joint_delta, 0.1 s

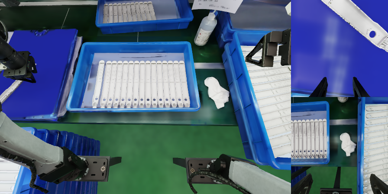R joints -13 76 97 -85 -7 -10, 270 -291 331, 45 2 -89, -1 -100 -3, 93. L joints 30 114 97 -68 -6 -71, 335 469 137, 2 14 -99, 98 19 4, 43. Camera 55 3 588, 39 1 -92, 2 -100 -1

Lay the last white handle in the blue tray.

L545537568451490395505
